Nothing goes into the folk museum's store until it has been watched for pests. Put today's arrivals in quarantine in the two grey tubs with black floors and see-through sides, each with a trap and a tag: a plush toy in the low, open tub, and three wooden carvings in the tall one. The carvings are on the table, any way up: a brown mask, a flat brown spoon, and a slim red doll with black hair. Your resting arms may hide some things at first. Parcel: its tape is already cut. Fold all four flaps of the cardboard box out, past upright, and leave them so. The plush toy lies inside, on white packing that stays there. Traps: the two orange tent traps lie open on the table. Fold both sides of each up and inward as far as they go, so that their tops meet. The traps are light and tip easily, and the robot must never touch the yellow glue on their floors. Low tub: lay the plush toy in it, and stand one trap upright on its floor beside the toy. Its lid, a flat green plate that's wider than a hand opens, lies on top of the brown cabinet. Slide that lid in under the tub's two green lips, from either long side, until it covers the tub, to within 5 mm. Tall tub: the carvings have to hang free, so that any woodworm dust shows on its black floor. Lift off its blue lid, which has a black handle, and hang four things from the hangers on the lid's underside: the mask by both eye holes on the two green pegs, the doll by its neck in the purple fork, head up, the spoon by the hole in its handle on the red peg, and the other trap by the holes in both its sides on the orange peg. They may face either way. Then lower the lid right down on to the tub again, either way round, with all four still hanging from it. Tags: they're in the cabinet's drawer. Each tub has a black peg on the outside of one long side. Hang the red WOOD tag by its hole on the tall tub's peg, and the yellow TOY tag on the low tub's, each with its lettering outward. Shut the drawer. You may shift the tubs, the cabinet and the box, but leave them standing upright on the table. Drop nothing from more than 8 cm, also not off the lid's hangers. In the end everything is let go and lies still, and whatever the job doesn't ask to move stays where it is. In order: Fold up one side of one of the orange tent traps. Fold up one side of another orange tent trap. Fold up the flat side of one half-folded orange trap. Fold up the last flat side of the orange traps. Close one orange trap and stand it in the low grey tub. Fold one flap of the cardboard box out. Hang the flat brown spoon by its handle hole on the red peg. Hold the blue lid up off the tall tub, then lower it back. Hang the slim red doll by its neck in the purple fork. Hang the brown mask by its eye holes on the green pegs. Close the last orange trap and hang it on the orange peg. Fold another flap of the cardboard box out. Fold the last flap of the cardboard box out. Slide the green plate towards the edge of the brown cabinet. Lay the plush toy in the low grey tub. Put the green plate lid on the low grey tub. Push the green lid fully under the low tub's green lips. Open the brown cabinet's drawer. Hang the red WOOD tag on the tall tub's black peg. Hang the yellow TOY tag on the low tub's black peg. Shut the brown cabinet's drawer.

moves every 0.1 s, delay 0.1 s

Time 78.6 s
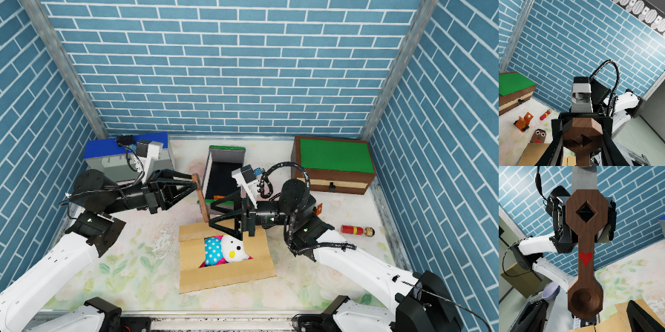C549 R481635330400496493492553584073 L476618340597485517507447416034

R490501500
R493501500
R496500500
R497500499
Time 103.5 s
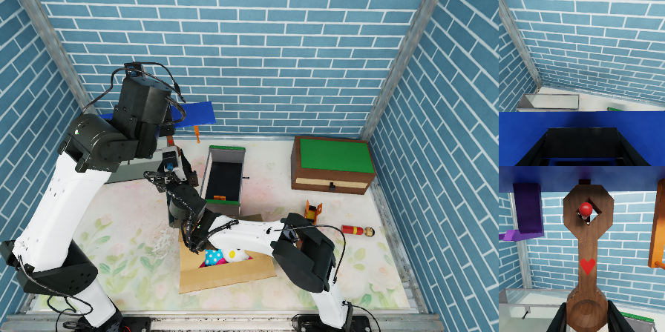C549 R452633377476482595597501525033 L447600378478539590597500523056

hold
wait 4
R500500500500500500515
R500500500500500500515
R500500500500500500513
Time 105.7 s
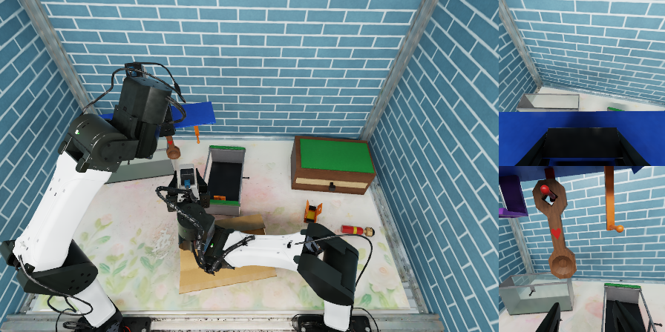C549 R464640365481495598597513520047 L447600378478539590597500523056

R549519512487516504500
R551516516488518504500
R552515518489518503500
R551513520490518502505
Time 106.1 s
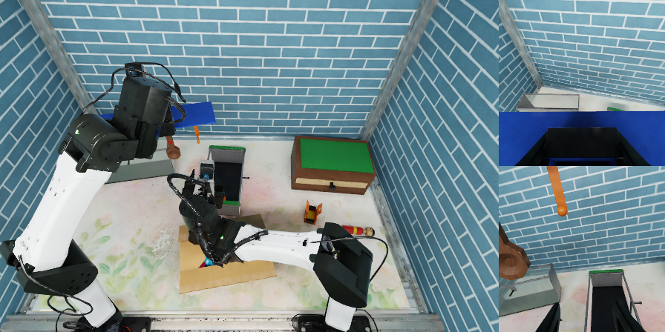C549 R476646371494508600598519504047 L447600378478539590597500523056

R550506520491518503505
R550501521493518504500
R541497514495514503500
R542501510495513503500
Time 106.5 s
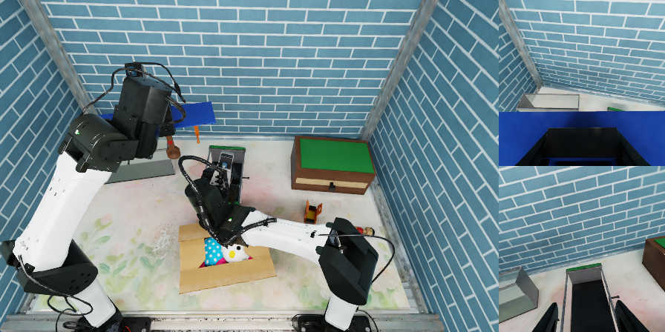C549 R488649380509517598597522487051 L447600378478539590597500523056

R544503509495513504500
R548504510494513506500
R540500508496511506500
R540503503496510507500
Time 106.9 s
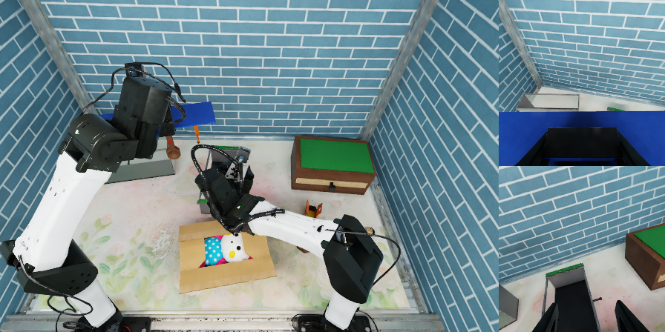C549 R500653386520524595594524474051 L447600378478539590597500523056

R541506499495510508500
R545510497494510509500
R540510496494509507500
R540517492493509507500
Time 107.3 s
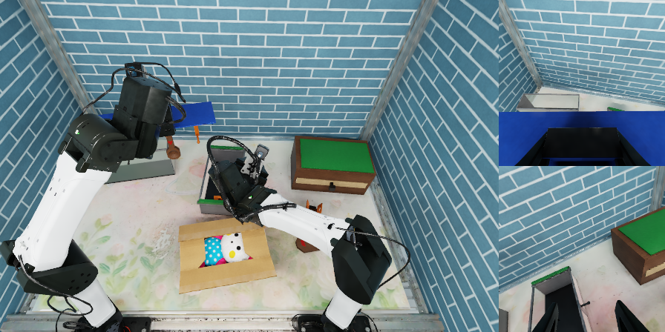C549 R509654387525530592589531466051 L447600378478539590597500523056

R540523488492509507500
R545527485491510508500
R537519487493509506500
R537518486493510507500
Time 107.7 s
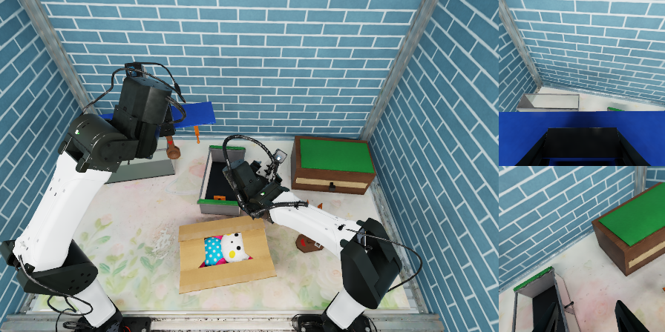C549 R522661387530541586581536454051 L447600378478539590597500523056

R538520484491510508500
R541523482490511507500
R546524481488513508500
R546525480487514508500
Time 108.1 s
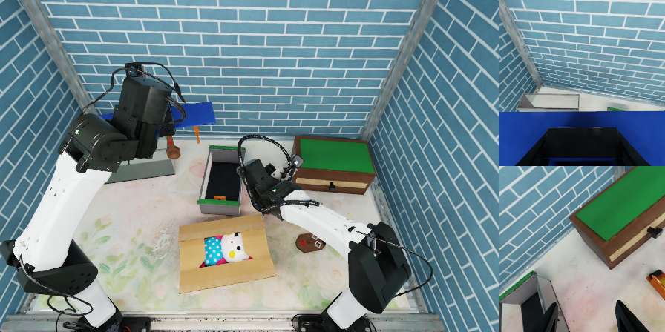C549 R532666385534551579572541444051 L447600378478539590597500523056

R539522481488512506500
R541522481486513506500
R542522480485514506500
R534516482487512504500
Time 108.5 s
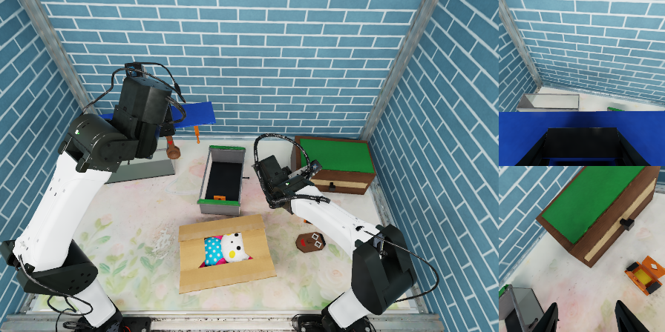C549 R544673382538563567559539429051 L447600378478539590597500523056

R536513484487513504500
R537511486485514505500
R543514487483517506500
R548519486480518507500
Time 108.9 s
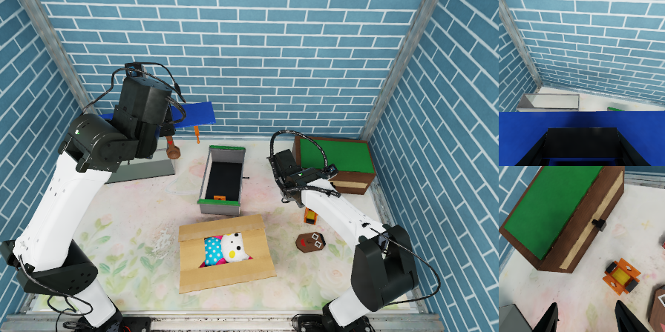C549 R555675381542574553543536417051 L447600378478539590597500523056

R532518484483512504500
R529519481483511505500
R531520480483511505500
R527516482485509504500
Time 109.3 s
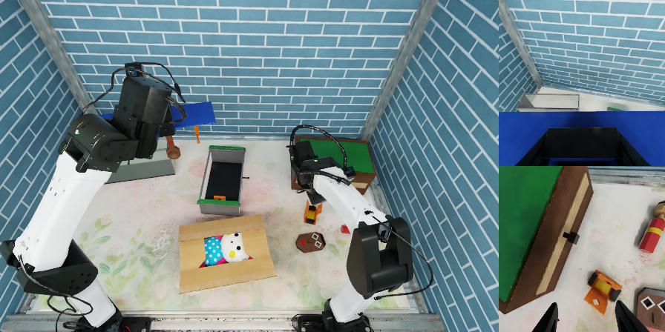C549 R566680380541583536527527408051 L447600378478539590597500523056

R531520479485511505500
R529522476485511506500
R525521478486510506500
R527524474486511506500
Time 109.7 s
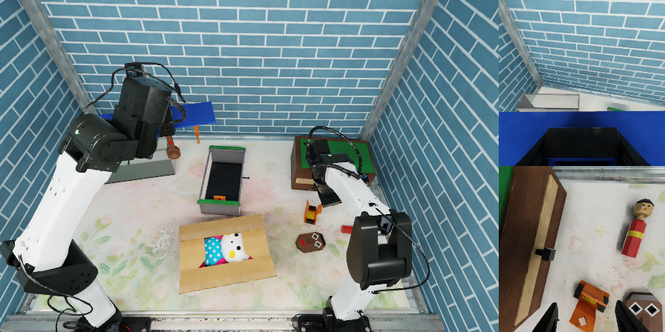C549 R576686377538590521512518402051 L447600378478539590597500523056

R523525472487511507500
R521525470488511507500
R514522472489507504500
R510523472489505504500
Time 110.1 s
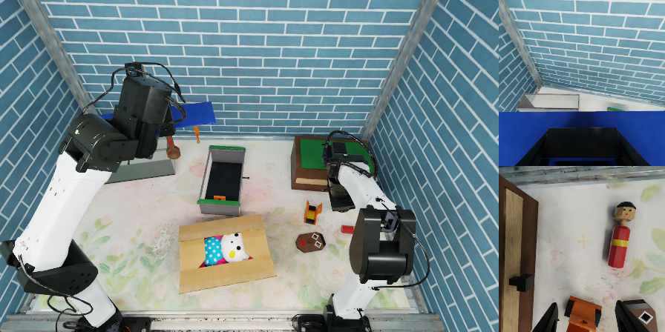C549 R584691373533594512499513401051 L447600378478539590597500523056

R508521473489505503500
R508521473490505503500
R509519475490505503500
R507517476491504502500
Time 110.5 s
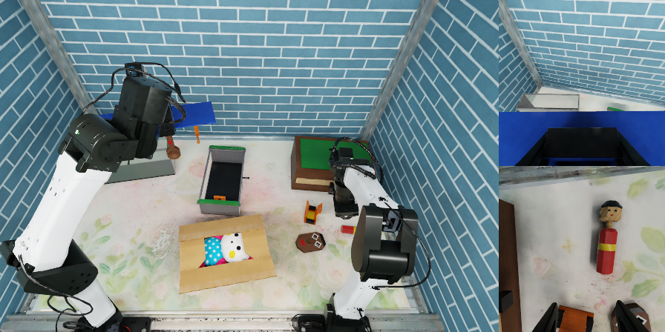C549 R586695369529596507493509401051 L447600378478539590597500523056

R506515479492503502500
R505515478492503501500
R505514479492502501500
R505514479492502501500
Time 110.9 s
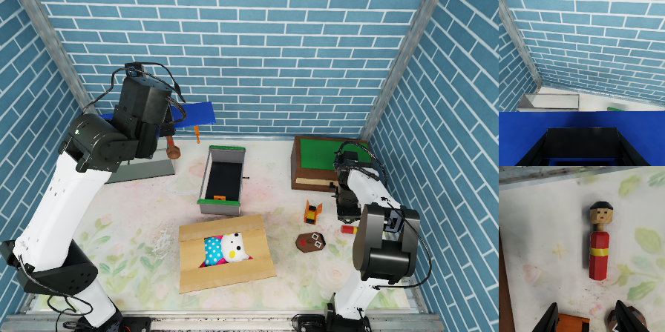C549 R587697367526596505490507401051 L447600378478539590597500523056

R504513480492502500500
R503512481492501500500
R501510483493500499500
R501509484493500499500
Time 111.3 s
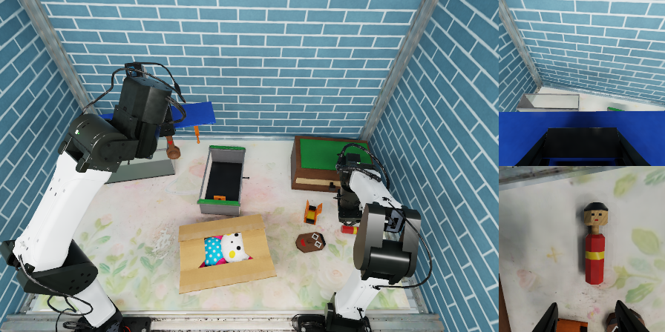C549 R588699366524597503487506401051 L447600378478539590597500523056

R501508484493500499500
R501508484493500499500
R502506485493500499500
R502504489495500499500
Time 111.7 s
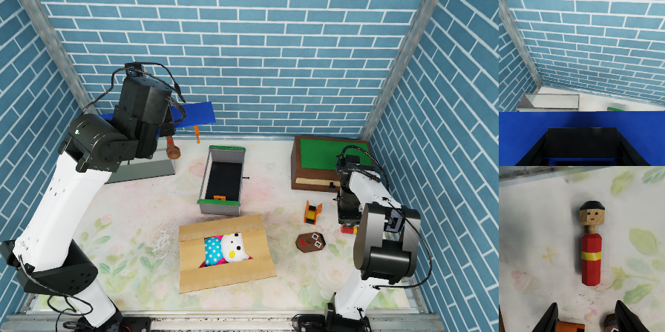C549 R588701364524597501487504401051 L447600378478539590597500523056

R502501493496500498500
R502500495498499498500
R502499497
R501499498
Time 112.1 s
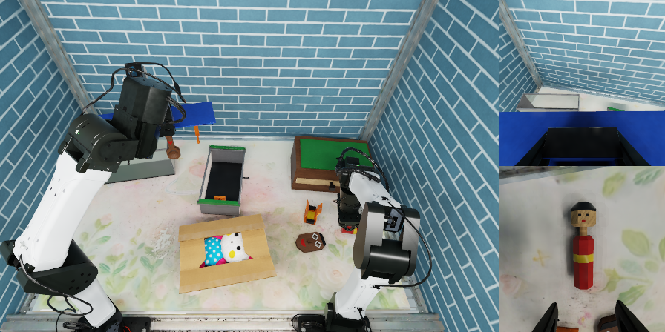C549 R588701362525597498487501401051 L447600378478539590597500523056

hold
hold
hold
hold
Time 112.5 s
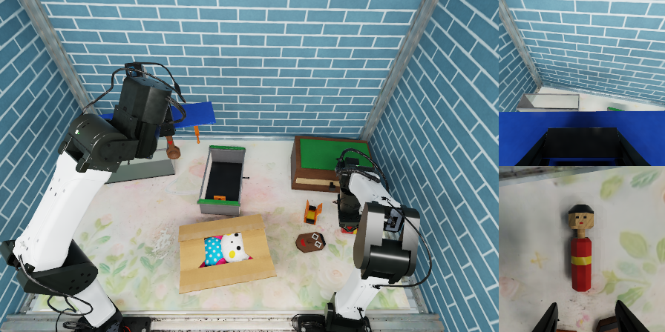C549 R589701362526597497488501401051 L447600378478539590597500523056

hold
hold
R500498501
hold
R500498501
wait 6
R501511502500500498500
R502519504499500497500
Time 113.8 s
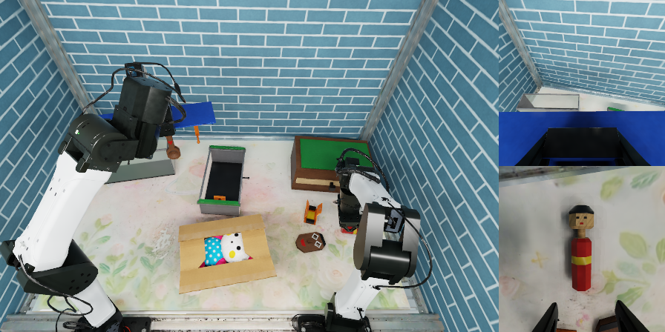C549 R589701362526597498488501401051 L447600378478539590597500523056

R503522504499500497500
R503523506
R503523505
R503522504
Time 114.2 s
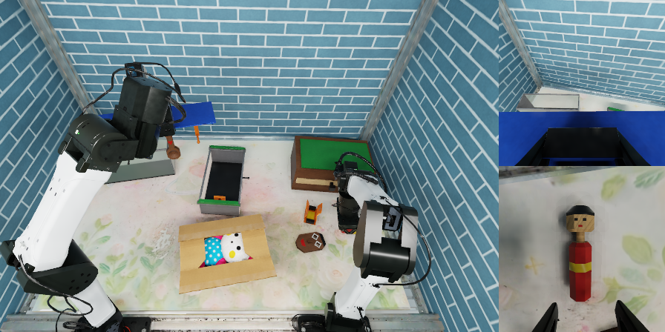C549 R589706362528596497488501401051 L447600378478539590597500523056

R502517504
R502516504
R503515503
R503517502
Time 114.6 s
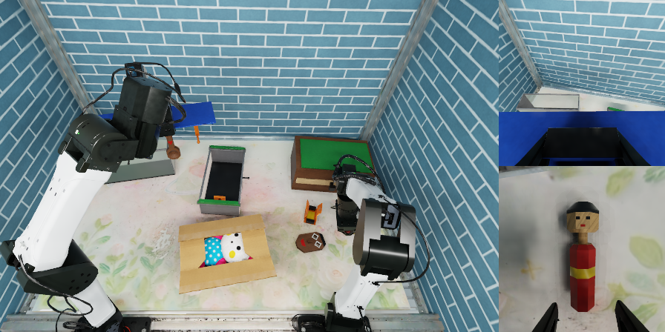C549 R590709362528596498488502401051 L447600378478539590597500523056

R503518501
R503518501498500499500
R503515501
R502512501
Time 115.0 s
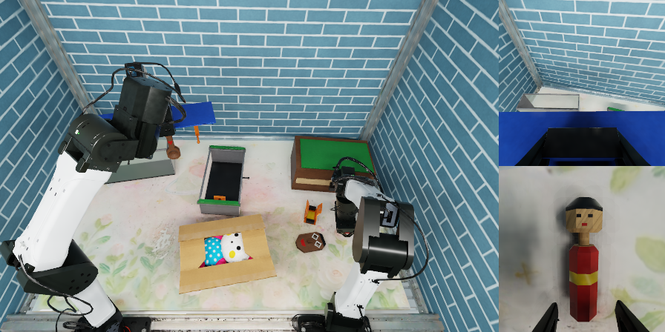C549 R590712363528596498488501401051 L447600378478539590597500523056

R502509501
R502508500
R502508500
R501508500
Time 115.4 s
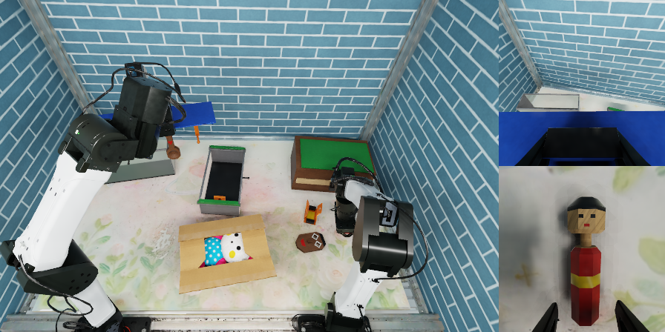C549 R590712363529596498488502401051 L447600378478539590597500523056

R501507500
R501504500
hold
hold
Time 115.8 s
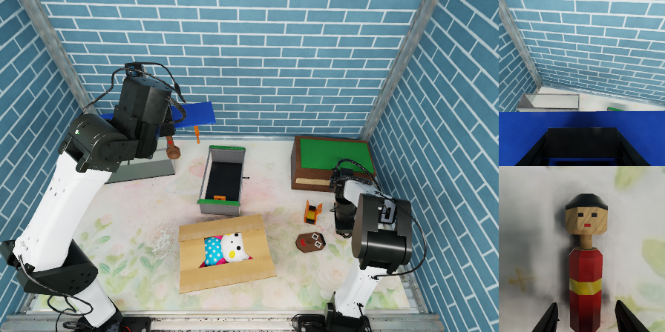C549 R590714363529596497488500401051 L447600378478539590597500523056

hold
hold
R500500500500500500460
R500500500500500500460
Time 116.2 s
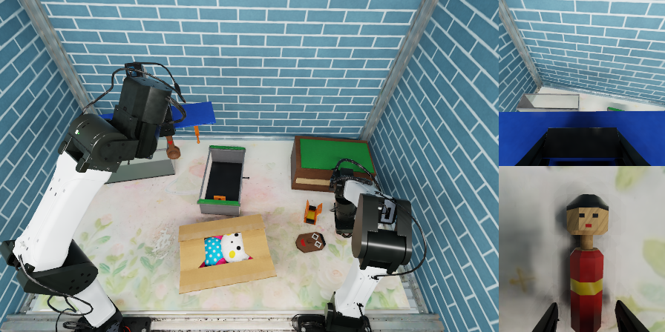C549 R590714363529596497488500401033 L447600378478539590597500523056

R500500500500500500468
R500500499500500500476
R500500500500500500476
R500500500500500500476
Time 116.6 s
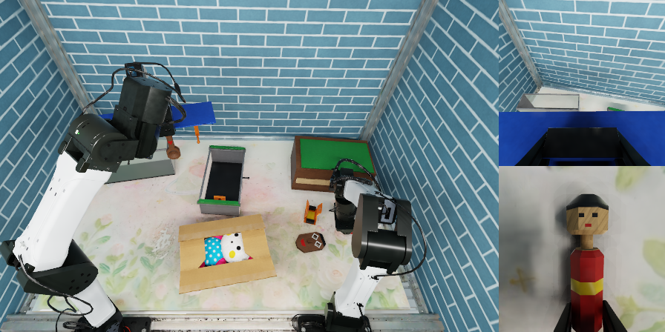C549 R590714363529596497488500401025 L447600378478539590597500523056

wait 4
R499485500
R499470500
R493454508504495496490
R488440516509490493490
R480437520512485489490
R475440522513482487490
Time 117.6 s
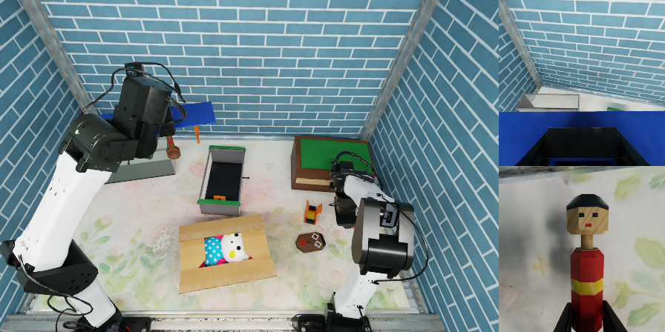C549 R587702366533594504495506400025 L447600378478539590597500523056

R472447521513481486490
R471451520514481485490
R469455519515482486490
R467456520517482486490
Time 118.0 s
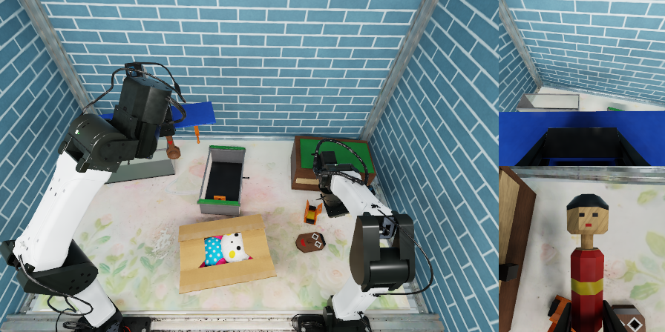C549 R576690371542588521518514403025 L447600378478539590597500523056

R476464518515487490490
R475468517516487490490
R471470516516487490490
R472473514515488492490
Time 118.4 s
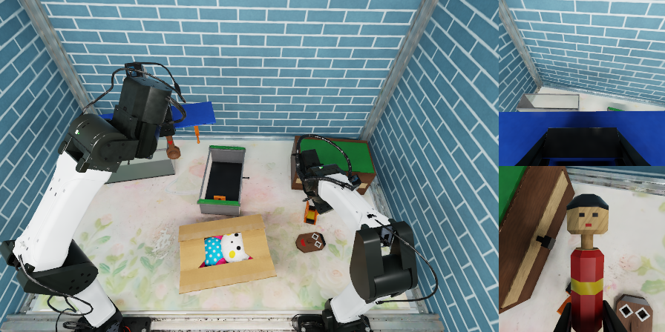C549 R567684375546581537535521409025 L447600378478539590597500523056

R467473514516487493490
R467473514517487493490
R469474513516488493490
R464472514517487494490
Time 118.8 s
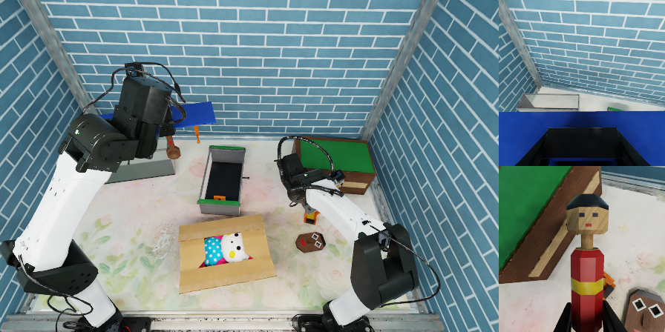C549 R557681376545575549549525417025 L447600378478539590597500523056

R463470514518487494490
R465471512517488495490
R462469512518487496490
R461467512518487496490
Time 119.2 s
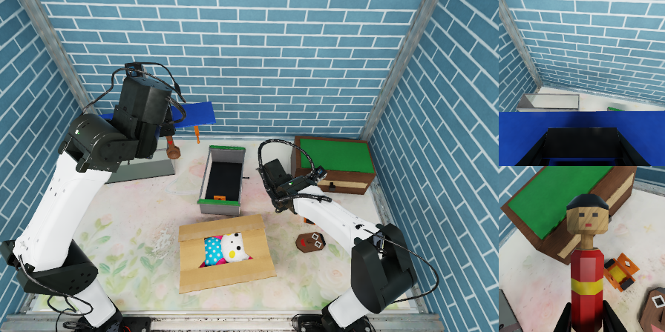C549 R544677379540566564564529429025 L447600378478539590597500523056

R462467511518488496490
R460465509518487496490
R459464508518487496490
R460465507517488496490
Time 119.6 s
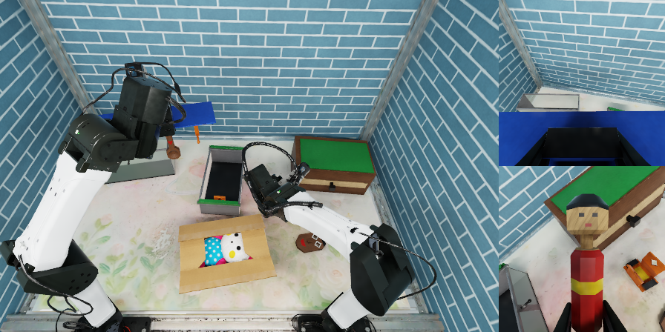C549 R531672380533556576576531444025 L447600378478539590597500523056

R458464505518488496490
R458464504518489495490
R457466503518489495490
R457468499517490495490
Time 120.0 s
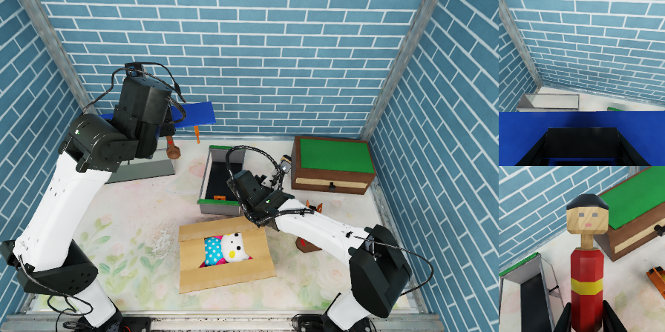C549 R518665380525543587586532460025 L447600378478539590597500523056

R457469496517490495490
R455469493517490495490
R468473496514494497490
R469474493513494498490
